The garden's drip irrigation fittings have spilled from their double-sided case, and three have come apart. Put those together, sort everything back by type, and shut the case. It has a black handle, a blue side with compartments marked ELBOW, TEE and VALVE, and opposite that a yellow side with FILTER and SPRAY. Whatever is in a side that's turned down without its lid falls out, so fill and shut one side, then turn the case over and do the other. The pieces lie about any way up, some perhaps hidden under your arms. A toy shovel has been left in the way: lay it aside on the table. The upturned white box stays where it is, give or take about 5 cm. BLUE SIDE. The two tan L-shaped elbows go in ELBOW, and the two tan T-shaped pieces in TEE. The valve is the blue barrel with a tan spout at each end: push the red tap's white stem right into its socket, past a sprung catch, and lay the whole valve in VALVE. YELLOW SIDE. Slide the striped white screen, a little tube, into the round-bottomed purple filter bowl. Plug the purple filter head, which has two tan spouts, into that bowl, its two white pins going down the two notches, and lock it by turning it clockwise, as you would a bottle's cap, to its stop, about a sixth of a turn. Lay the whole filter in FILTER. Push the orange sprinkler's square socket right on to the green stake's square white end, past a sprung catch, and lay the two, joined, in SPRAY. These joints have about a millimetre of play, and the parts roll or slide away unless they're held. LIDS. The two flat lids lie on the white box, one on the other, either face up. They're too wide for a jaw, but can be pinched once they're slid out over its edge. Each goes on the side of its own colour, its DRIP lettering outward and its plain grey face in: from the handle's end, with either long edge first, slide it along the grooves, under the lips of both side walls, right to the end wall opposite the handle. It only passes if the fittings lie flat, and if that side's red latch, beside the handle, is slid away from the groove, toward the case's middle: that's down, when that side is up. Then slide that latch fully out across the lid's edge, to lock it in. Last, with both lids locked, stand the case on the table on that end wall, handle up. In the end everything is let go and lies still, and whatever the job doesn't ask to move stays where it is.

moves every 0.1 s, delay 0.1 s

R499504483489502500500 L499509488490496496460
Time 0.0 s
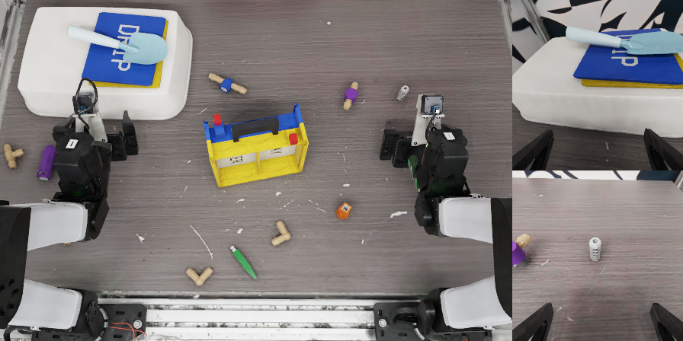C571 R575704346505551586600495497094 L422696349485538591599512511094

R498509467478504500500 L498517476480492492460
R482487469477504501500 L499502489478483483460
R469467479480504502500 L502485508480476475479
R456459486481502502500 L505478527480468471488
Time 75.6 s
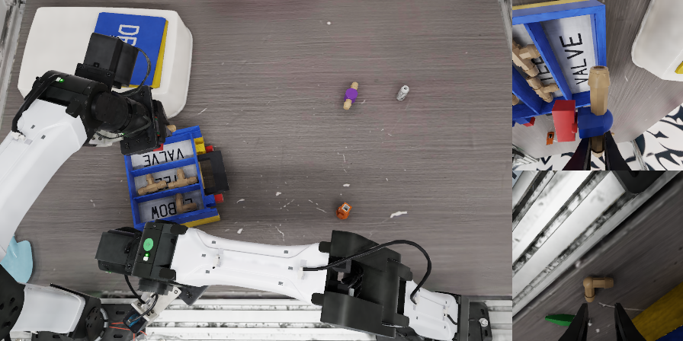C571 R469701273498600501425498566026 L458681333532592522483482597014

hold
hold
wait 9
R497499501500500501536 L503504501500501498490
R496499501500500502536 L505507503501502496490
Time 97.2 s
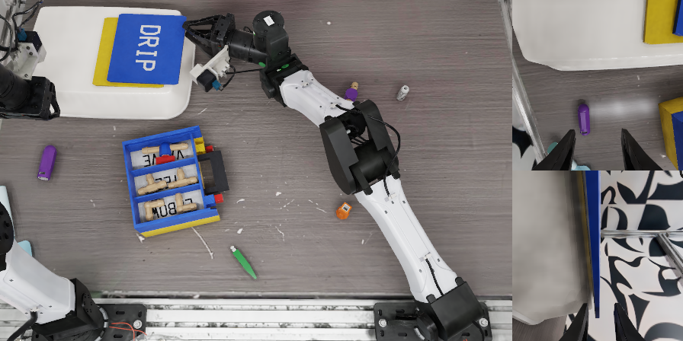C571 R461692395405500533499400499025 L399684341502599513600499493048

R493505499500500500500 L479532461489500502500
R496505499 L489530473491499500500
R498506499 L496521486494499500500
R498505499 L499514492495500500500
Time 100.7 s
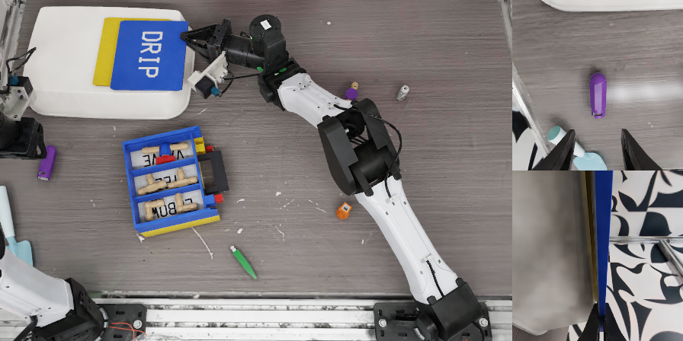C571 R462692389404503528497400501005 L391695327500600500600500494048

R562445448511488504496
R563451449511489504496
R562457447510489504496
R561464444509489503496
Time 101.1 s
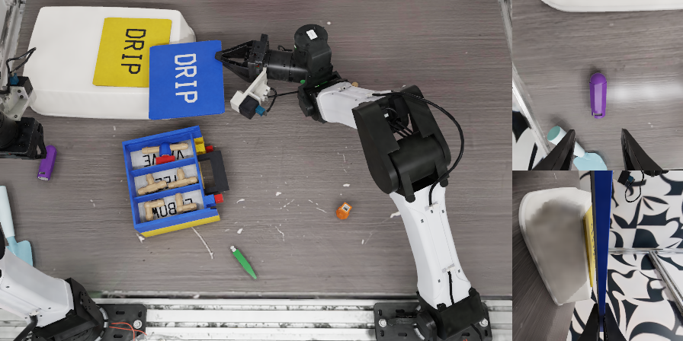C571 R481686374402504519496400501005 L391695327500600500600500494048

R560469442508488502496
R561473441508488502496
R561477440508487502496
R560481444508489501496
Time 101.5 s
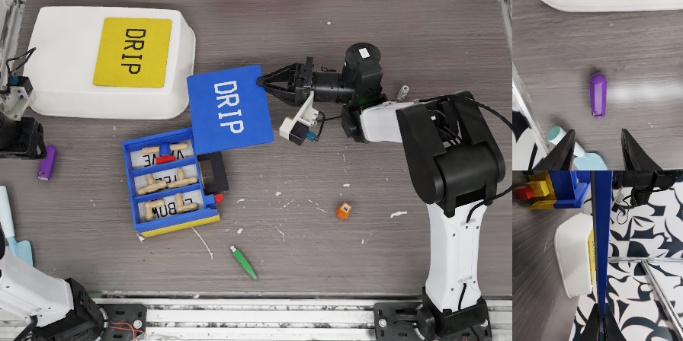C571 R502684357401504511496400501005 L391695327500600500600500494048

R558485447507491501496
R538493462507495501496
R519503475506498501496
R499515485503500501496
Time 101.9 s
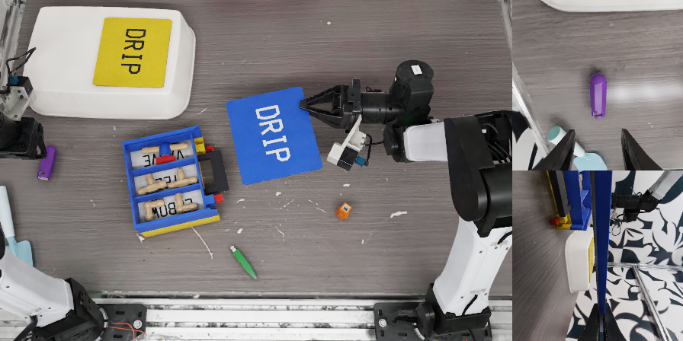C571 R519682345400503507496400495005 L391695327500600500600500494048

R490523489501500501496
R484525490497501500496
R483519491495501500496
R483507492496502500496
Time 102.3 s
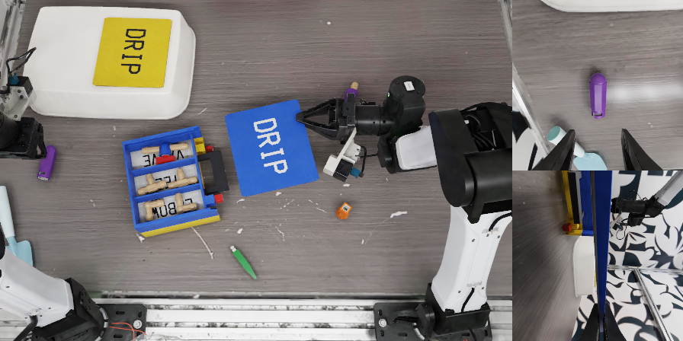C571 R516690343400503505497400494005 L391695327500600500600500494048

R485502493497502500496
R488502493496501500496
R492502493496501500496
R496503494495501500496
